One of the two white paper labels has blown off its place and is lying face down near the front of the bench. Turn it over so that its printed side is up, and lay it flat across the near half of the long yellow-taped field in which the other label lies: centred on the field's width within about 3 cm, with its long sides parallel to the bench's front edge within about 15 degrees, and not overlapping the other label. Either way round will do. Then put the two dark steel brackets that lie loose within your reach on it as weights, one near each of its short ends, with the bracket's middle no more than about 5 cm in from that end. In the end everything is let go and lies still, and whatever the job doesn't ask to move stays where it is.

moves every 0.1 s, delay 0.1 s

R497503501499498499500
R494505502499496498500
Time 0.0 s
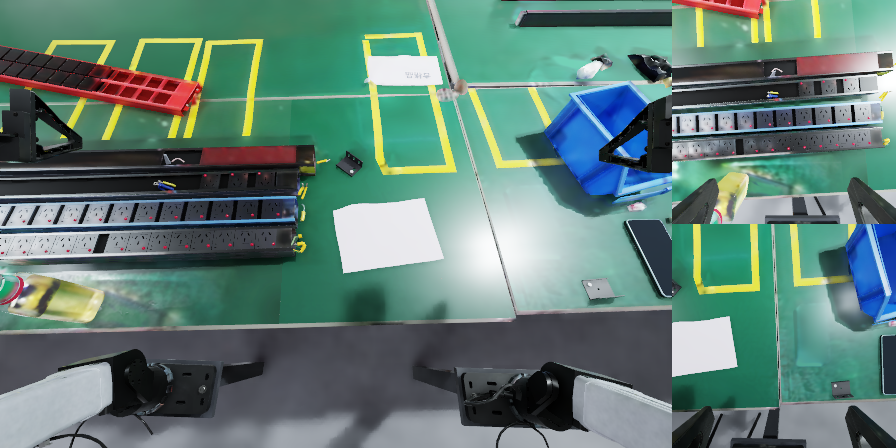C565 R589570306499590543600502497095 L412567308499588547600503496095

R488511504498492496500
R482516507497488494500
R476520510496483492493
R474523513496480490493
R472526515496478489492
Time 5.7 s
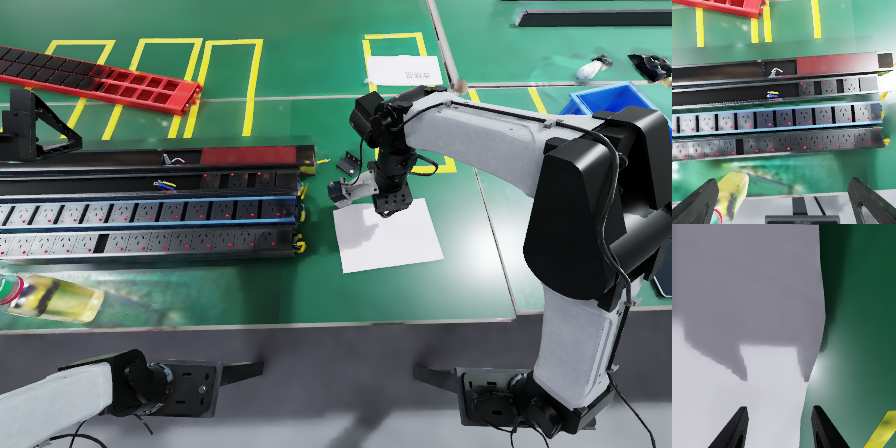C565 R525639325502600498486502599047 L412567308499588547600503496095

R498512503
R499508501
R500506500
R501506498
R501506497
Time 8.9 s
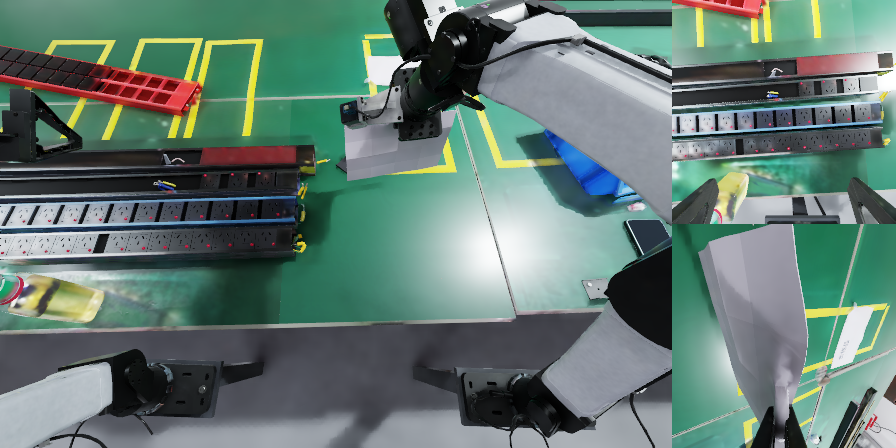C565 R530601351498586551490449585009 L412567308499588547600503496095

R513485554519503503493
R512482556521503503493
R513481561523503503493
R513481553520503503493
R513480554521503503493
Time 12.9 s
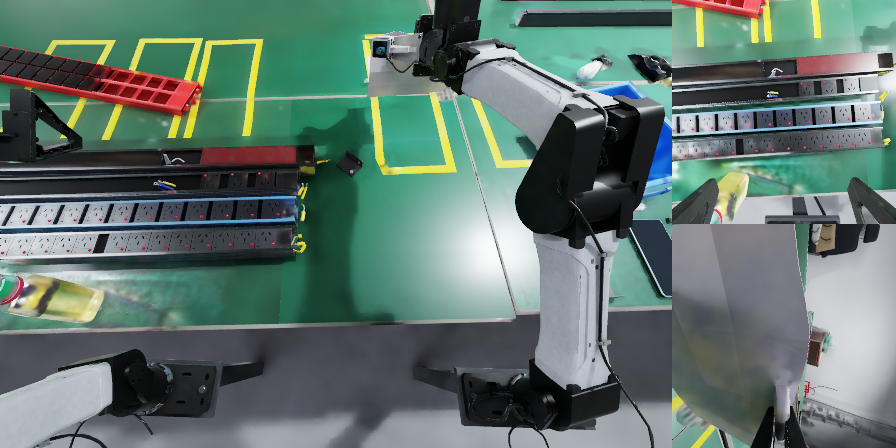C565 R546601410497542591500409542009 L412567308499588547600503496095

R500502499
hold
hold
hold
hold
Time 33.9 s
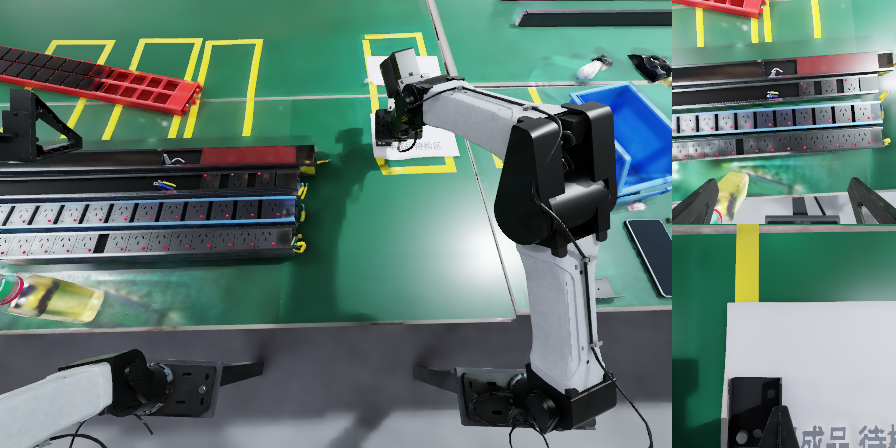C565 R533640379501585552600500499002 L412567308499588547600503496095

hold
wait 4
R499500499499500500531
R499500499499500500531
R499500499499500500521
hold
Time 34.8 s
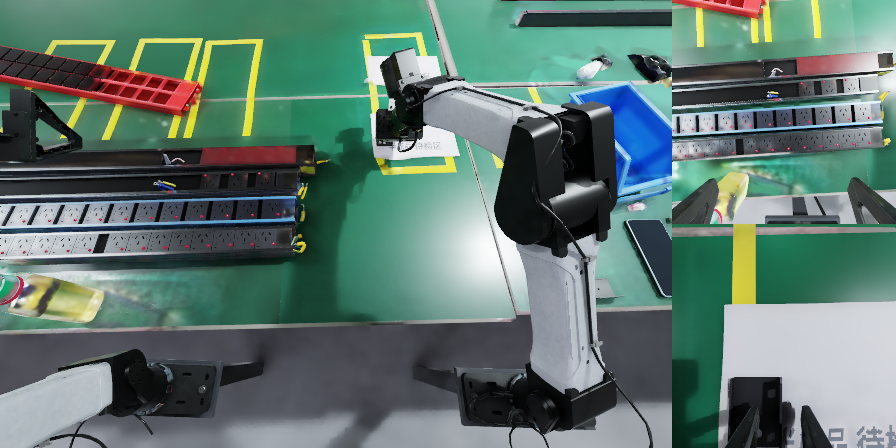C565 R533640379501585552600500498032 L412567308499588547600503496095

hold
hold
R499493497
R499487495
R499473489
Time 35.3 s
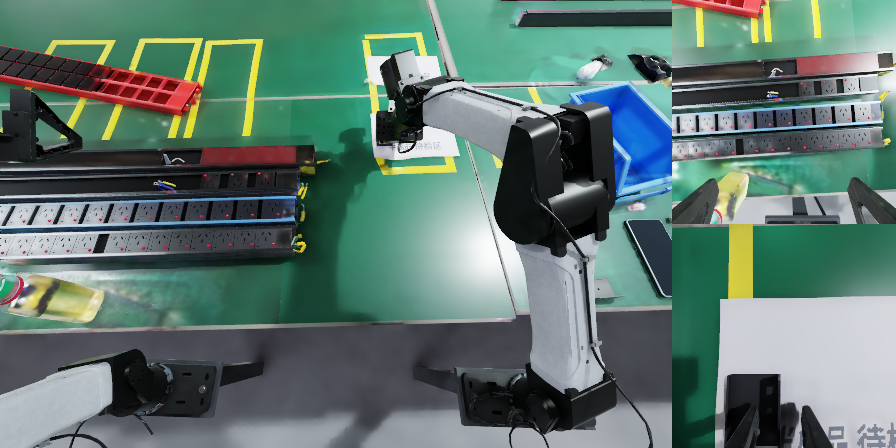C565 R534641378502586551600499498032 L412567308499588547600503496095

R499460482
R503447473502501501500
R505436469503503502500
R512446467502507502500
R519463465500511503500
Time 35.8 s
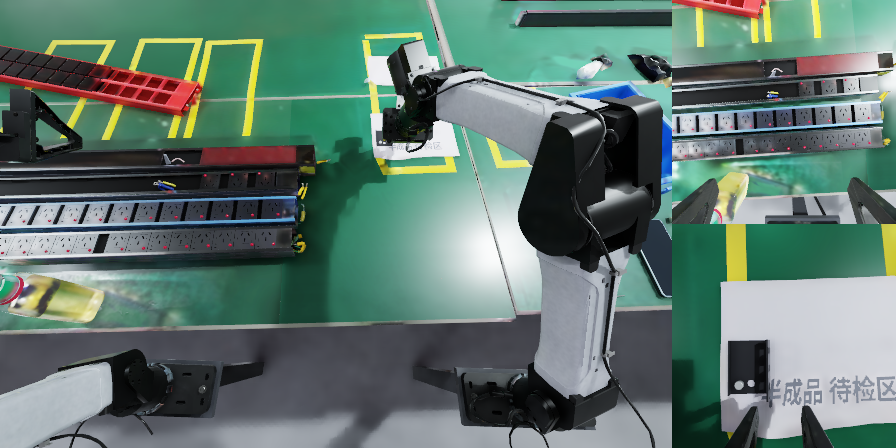C565 R536631370503587549600499496032 L412567308499588547600503496095

R526482461497514502500
R532493460496516502500
R534492462497517502500
R537487465499519502500
R526482479501514502500
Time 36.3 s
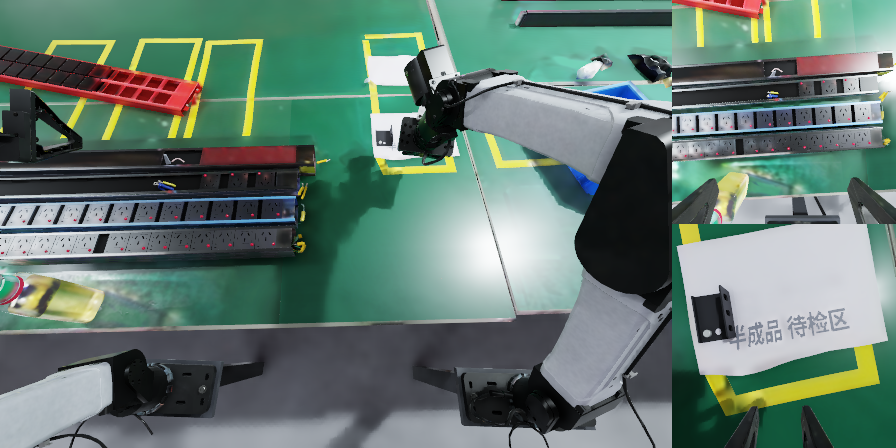C565 R545629355508591542598500480032 L412567308499588547600503496095

R525483478502514501500
R527486474501514501500
R533490465499517501500
R526487476501513501500
R527487476502514500500
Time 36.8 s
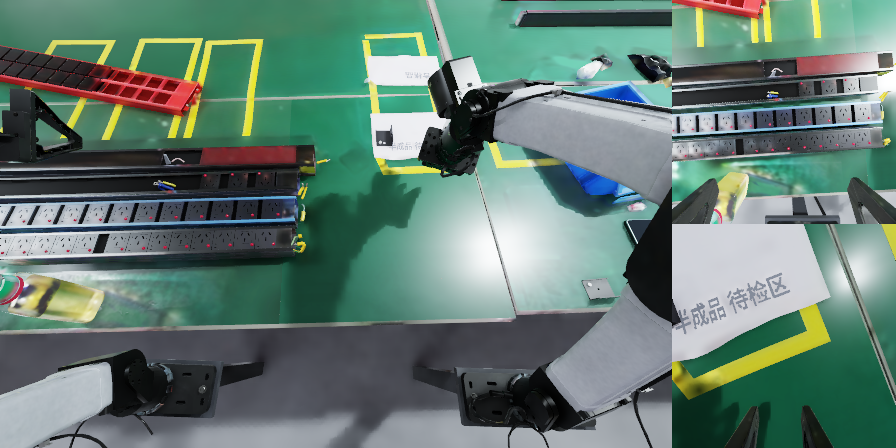C565 R556628346514592537593501462032 L412567308499588547600503496095

R528489472501514500500
R534491465500517499500
R527489475501513499500
R527490475501514499500
R528492471501514499500
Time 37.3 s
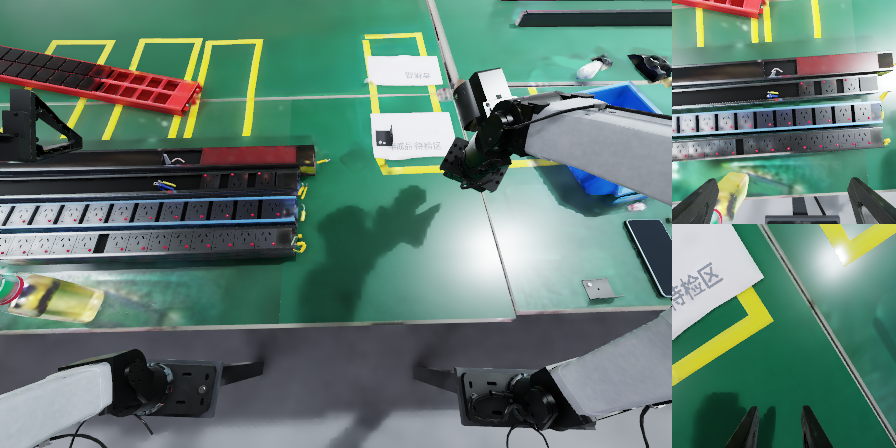C565 R565627336520593532585500447032 L412567308499588547600503496095

R534494463500517498500
R527492472501513498500
R526491473501513498500
R528493471501514498500
R534495463500517497500
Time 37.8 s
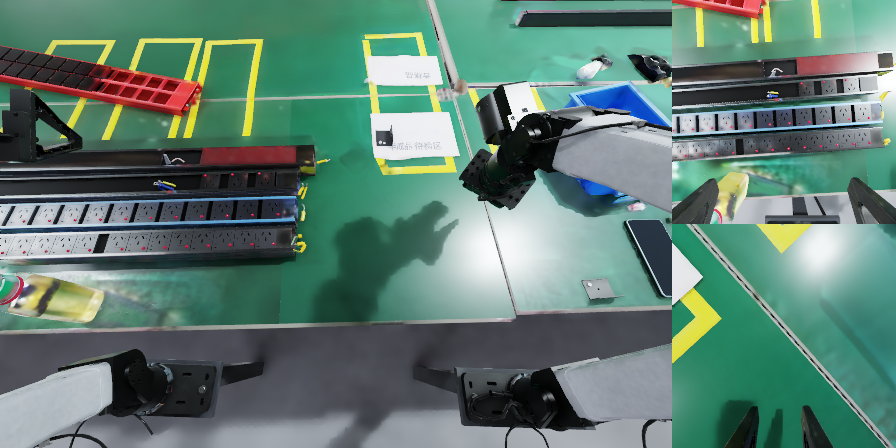C565 R574627327525593527574500433032 L412567308499588547600503496095

R527494471500513497500
R526494471501513497500
R528496469501513496500
R535497461500516496500
R527495471501512496500
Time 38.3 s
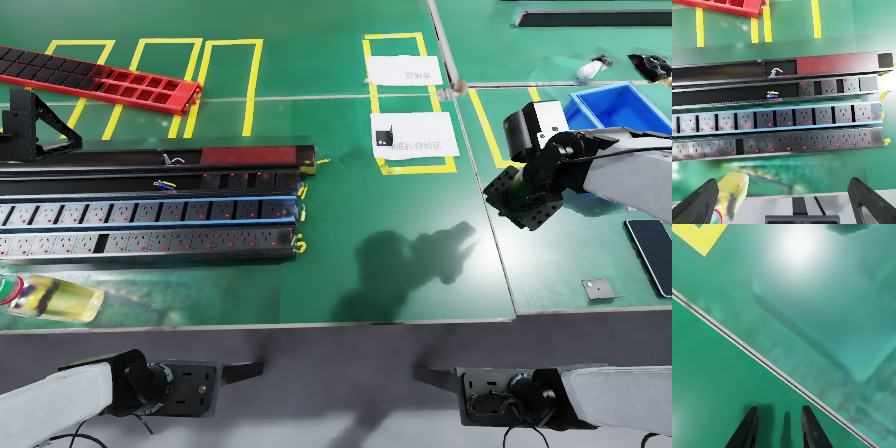C565 R585628316531593521561498421032 L412567308499588547600503496095

R526495471501513496500
R527496469501513495500
R532498462501516495500
R526496470501512495500
R526496470501512495500
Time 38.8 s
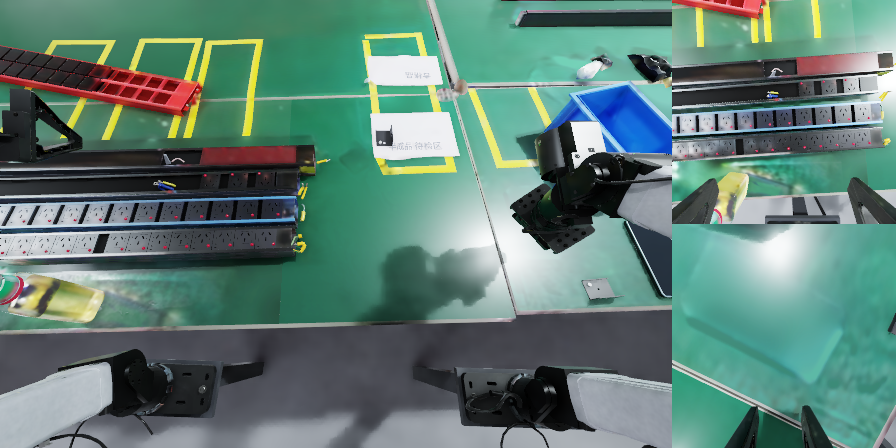C565 R596628306537592516545497411032 L412567308499588547600503496095

R527497468501513495500
R533499461501516494500
R525497471501512495500
R524497472502511494500
R526498470502512494500
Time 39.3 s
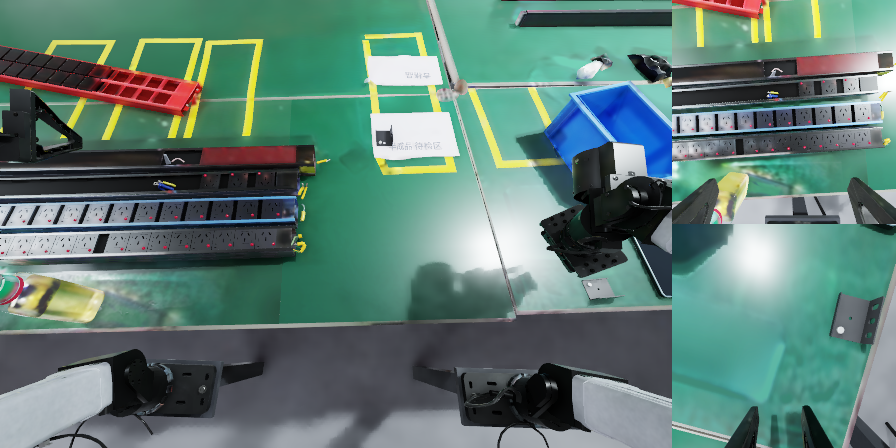C565 R606628296542590510529497404032 L412567308499588547600503496095

R530499465502513493500
R524497472501511494500
R520497478502508494500
R517498481501506494500
R517499479501506494500
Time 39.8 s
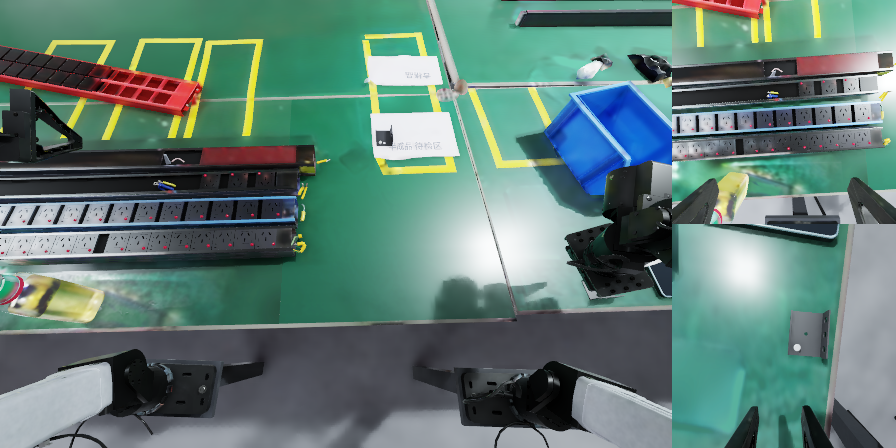C565 R614628287547588505514498401032 L412567308499588547600503496095

R515498482501505495500
R513497486500503495500
R511497488500502495500
R507498490500500496500
R506498489500501496500
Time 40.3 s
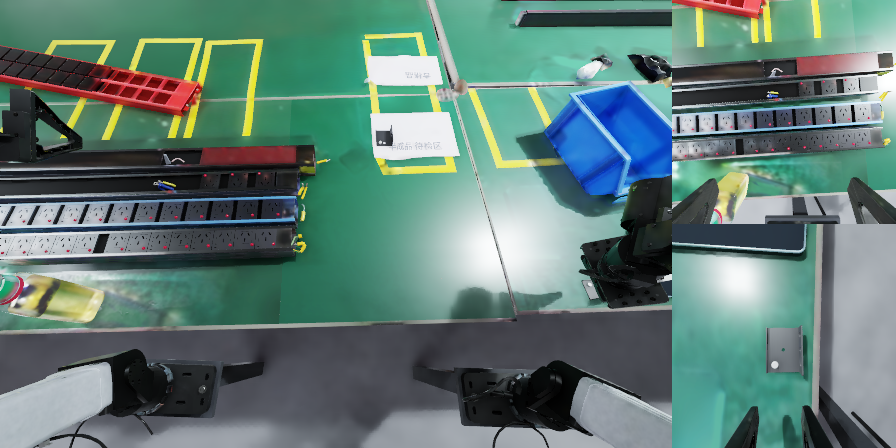C565 R619628282549587502505499400032 L412567308499588547600503496095

R507498489500501496500
R508498489499501496500
R508498488499501496500
R506498491499500496500
R503498493499499496500
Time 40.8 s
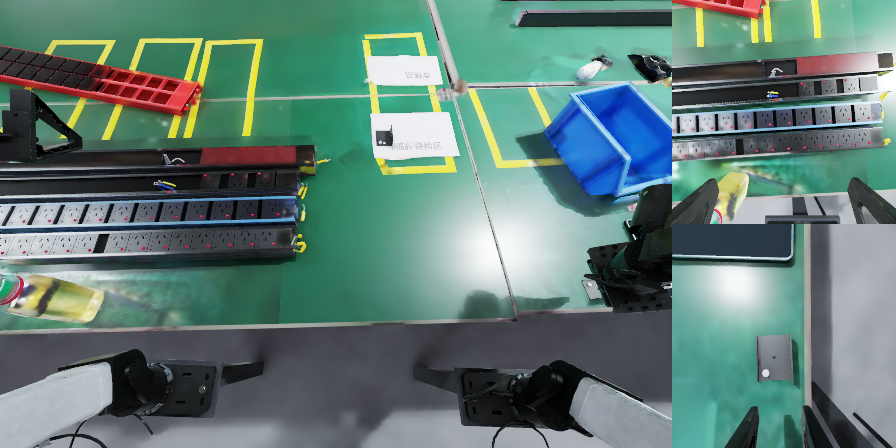C565 R621628280550587501502500400032 L412567308499588547600503496095

R502498494499499497500
R502498494499499497500
R501498494499499497500
R501498494499499497500
R501498495
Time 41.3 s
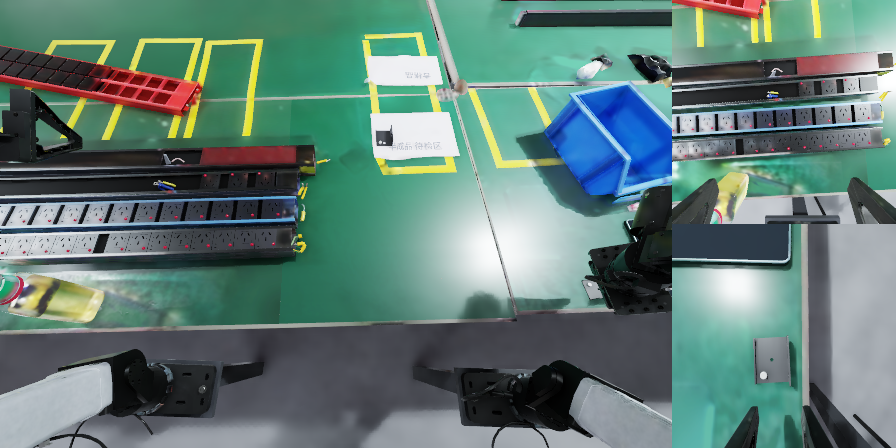C565 R622628279551586501502500400032 L412567308499588547600503496095

R501499497
hold
hold
hold
hold
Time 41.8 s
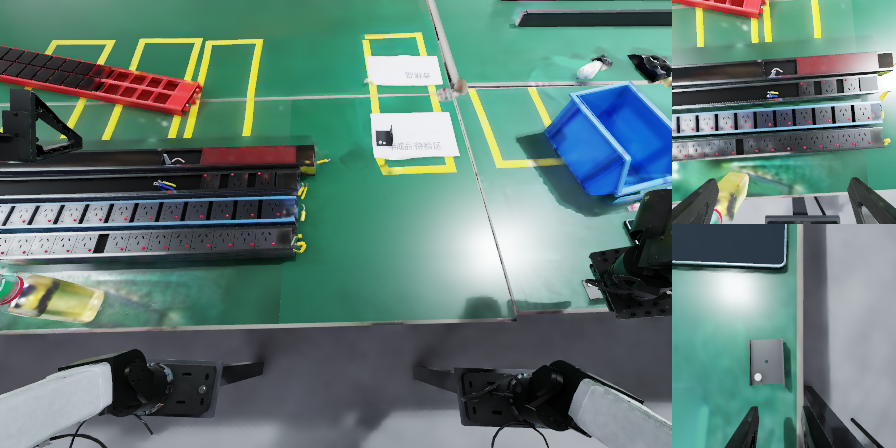C565 R622628278553585501503499400032 L412567308499588547600503496095

hold
R503504501
R506509501500499500500
R513519501500498500500
R517527502500496501500
R518530505500495501500
R517528511502494501500
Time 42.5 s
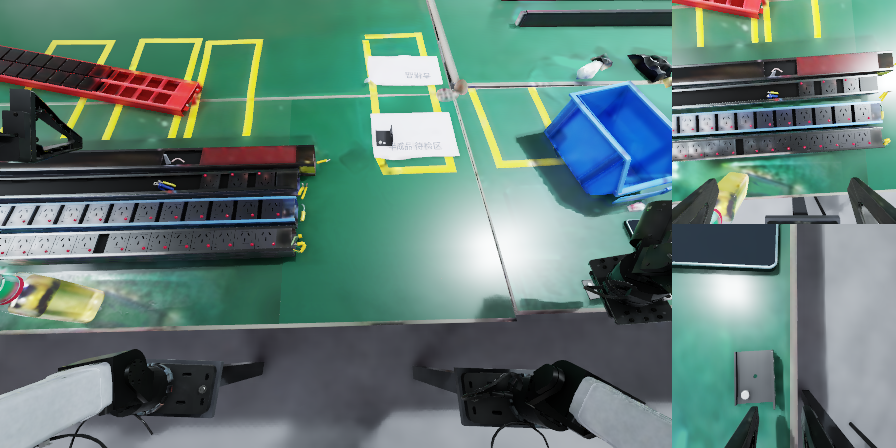C565 R626634276553585498502496400032 L412567308499588547600503496095

R514521515504495500500
R512516514505496500500
R507508512505497500500
R504505510504498501500
R501503508503498502500
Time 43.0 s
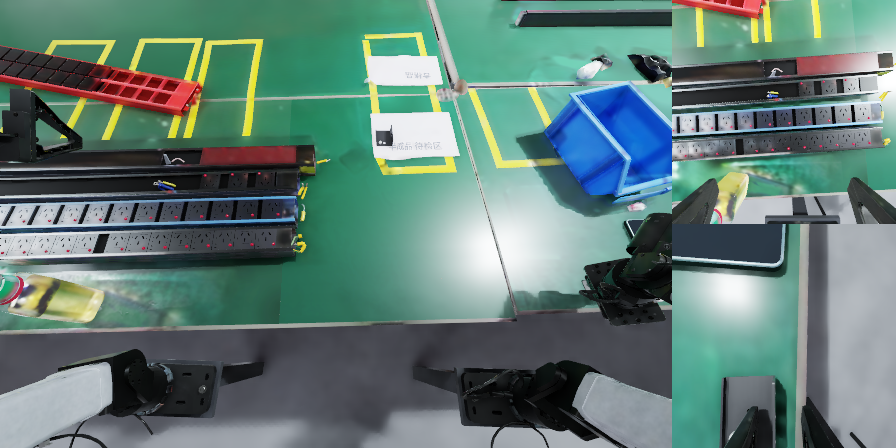C565 R630641277554584500505497400032 L412567308499588547600503496095

R499504506502498502500
R498504505502499502500
R498504504502499502500
R498504503501499503468
R498503502500499502468
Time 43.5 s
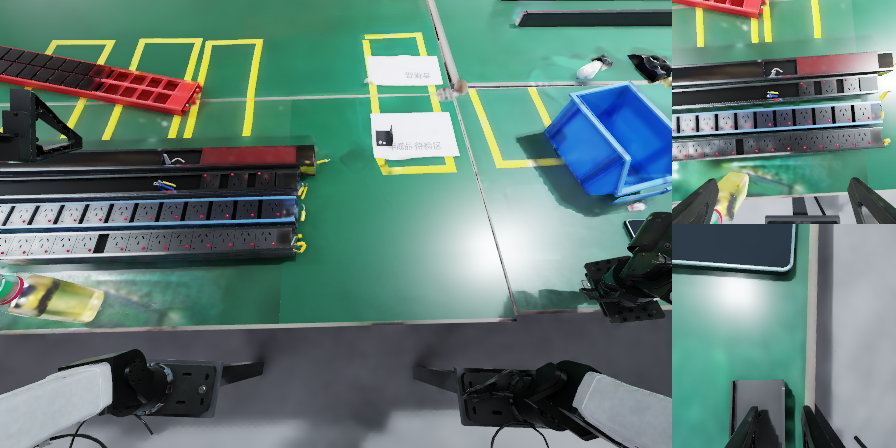C565 R631641278554584503507499400023 L412567308499588547600503496095

R499501501500500501488
hold
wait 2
R500495501
R500490501
R498478503
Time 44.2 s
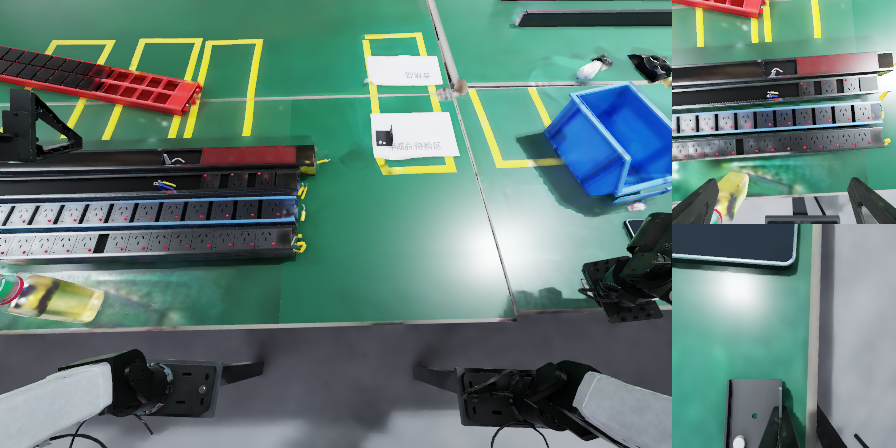C565 R630641279553585503507499400002 L412567308499588547600503496095

R497467506
R497466509
R496472508
R495485501
R497491497
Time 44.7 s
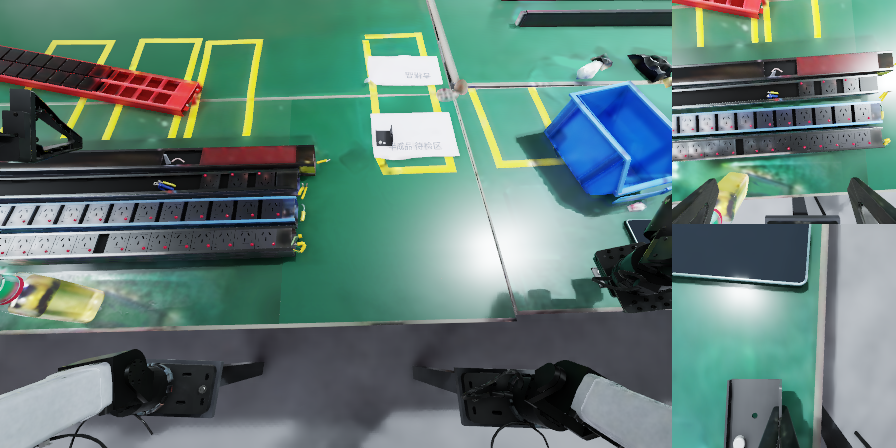C565 R630633282552585504508500400002 L412567308499588547600503496095

R499492498
R501491500
R502490502502501497499
R503490502502501497499
R504491502502501497499
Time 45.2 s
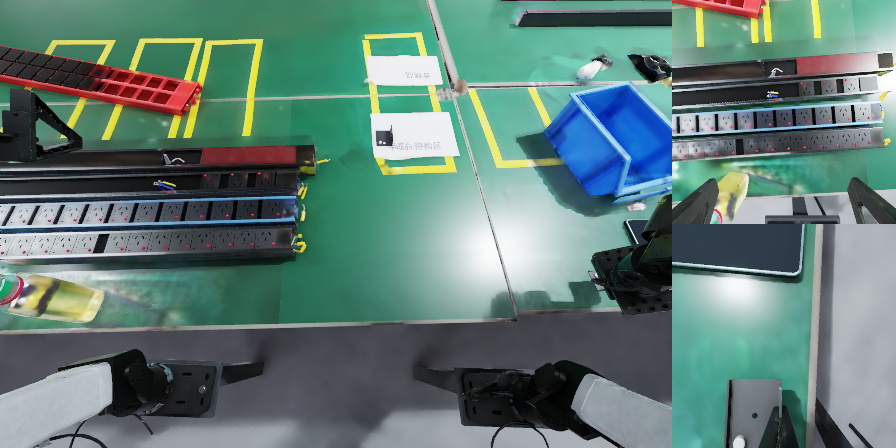C565 R628633281550586503508498400002 L412567308499588547600503496095

R503494502
R502497500
hold
hold
hold
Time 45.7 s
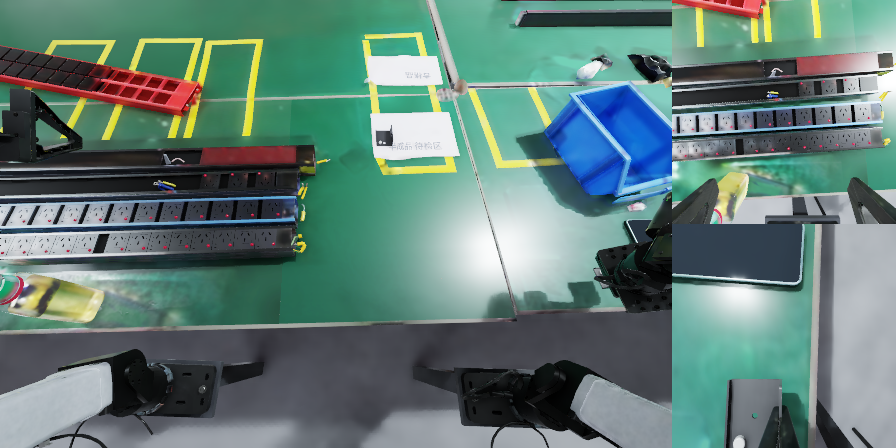C565 R629631281552585503507499400002 L412567308499588547600503496095

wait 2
R498500505499498501499
R495500509499497501499
R488500521498492503499
R482503528497488505499
R477505534495485506499
R474506536495484507499
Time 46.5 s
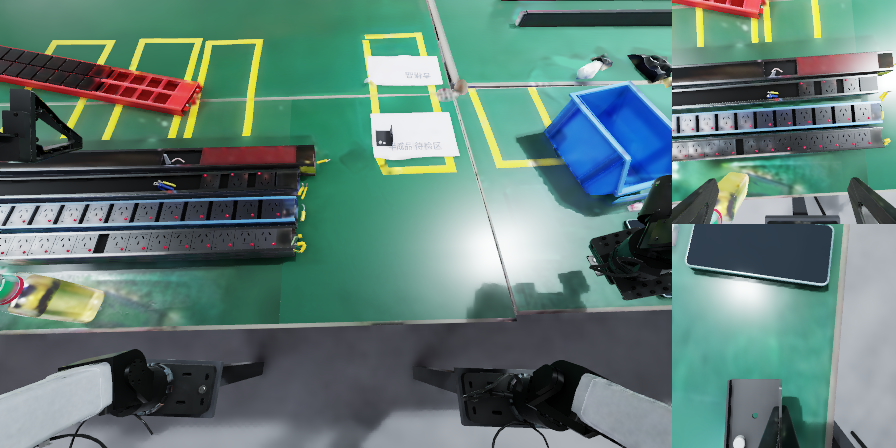C565 R626629288552585507516499401002 L412567308499588547600503496095

R475507532496484507499
R475507532496484507499
R474508532496483507499
R474508532495483507499
R473508534496481507499
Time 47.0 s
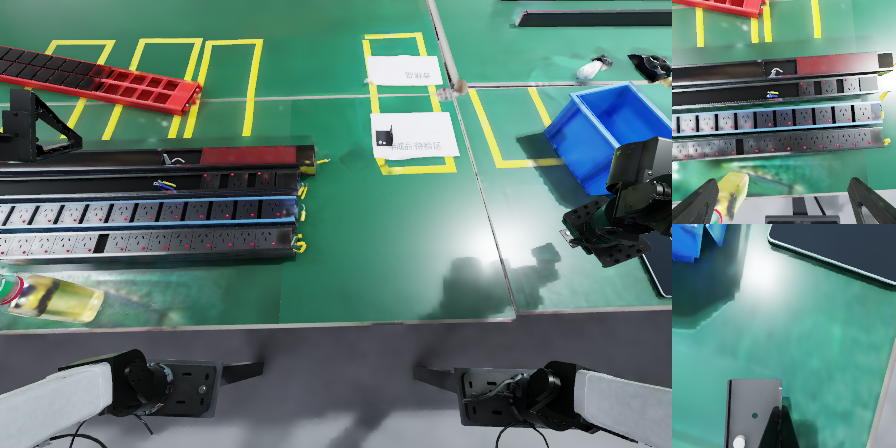C565 R618629303546588515534498406002 L412567308499588547600503496095

R473508534496481507499
R474508532496481506499
R473508533496480506499
R472509534496480505499
R473509533496480505499
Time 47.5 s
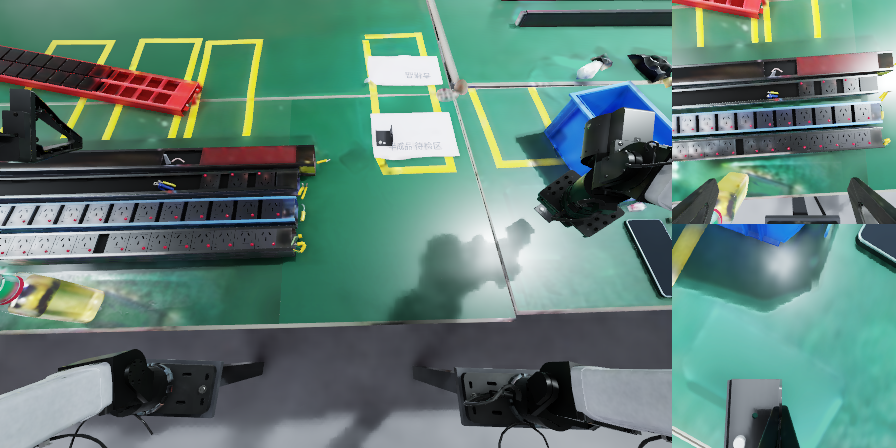C565 R610628317538590522553498415002 L412567308499588547600503496095

R472509534497480505499
R472509535497479505499
R473509533497480504499
R472509534498479504499
R471509535498479503499
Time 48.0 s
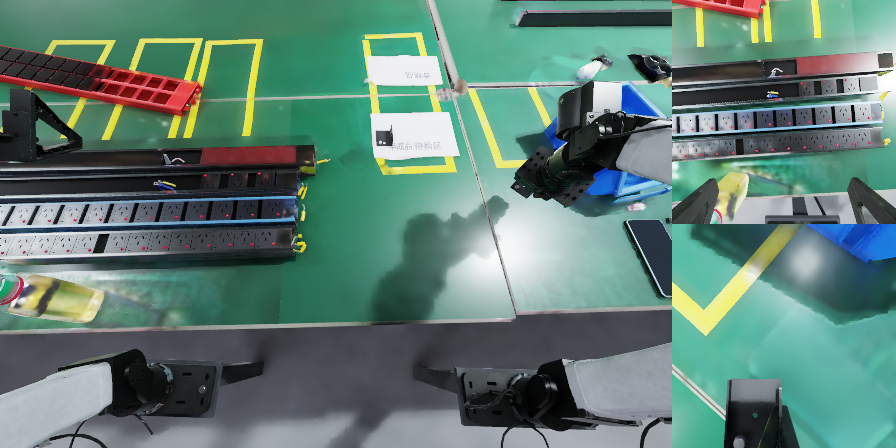C565 R601628332531590530570499429002 L412567308499588547600503496095

R473509533498480503499
R472509536499479503499
R471510536499478503499
R473510534499479502499
R471510536500479502499
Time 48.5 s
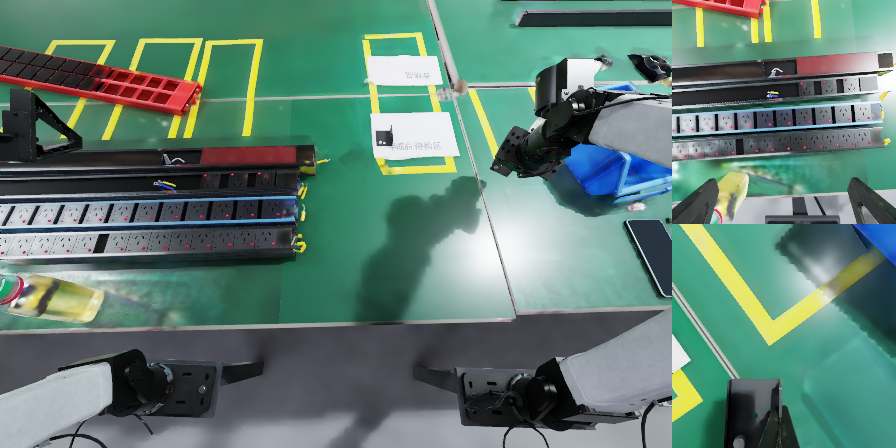C565 R593628346523590536584500446002 L412567308499588547600503496095

R471510537501478502499
R472510535501479502499
R471510537501479501499
R470510538502478501499
R471510537502479501499
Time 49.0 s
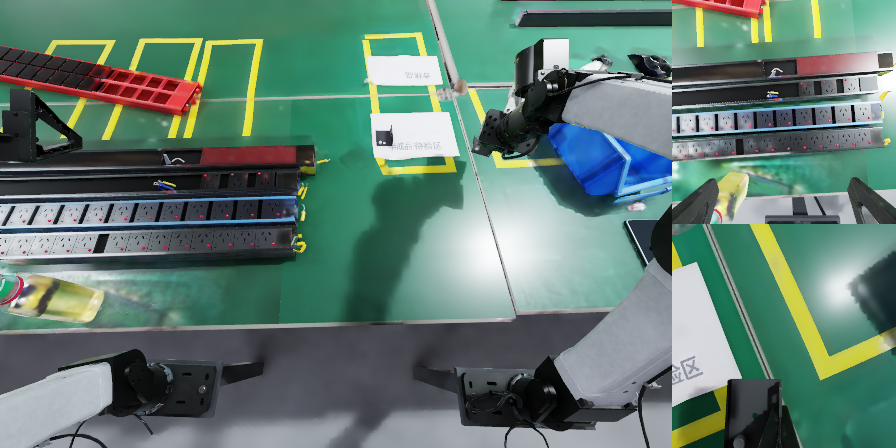C565 R584627360515589543594501465002 L412567308499588547600503496095

R470511536502478500499
R470511537503478500499
R471512535503479500499
R474519528502482500499
R478524522501485500499
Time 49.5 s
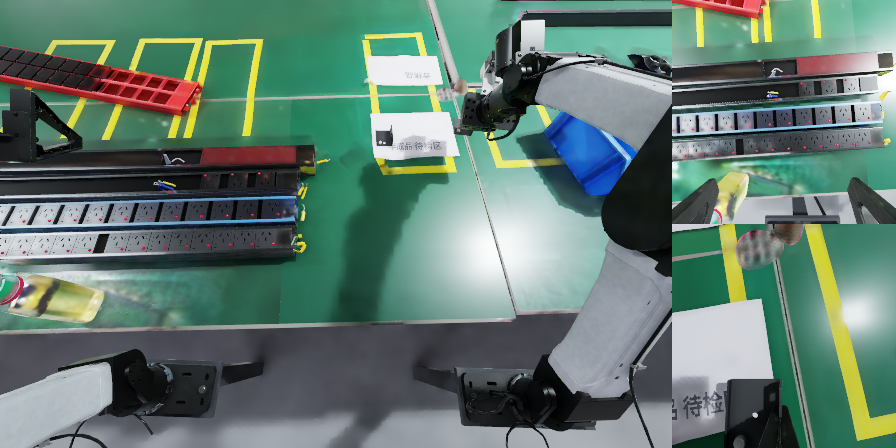C565 R576627375508586550599500485002 L412567308499588547600503496095

R481527518501487500499
R485523513501490501499
R488521510501492502499
R490518508502494502499
R491519507502494502499
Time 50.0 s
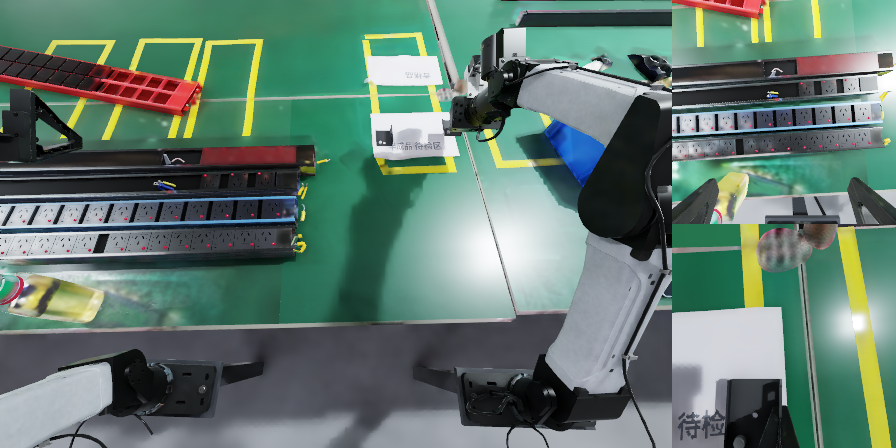C565 R573632379505586551600498494002 L412567308499588547600503496095

R491523505501495502499
R491525502499495502499
R492530499498495502499
R492531498497495502499
R492530498497496503499
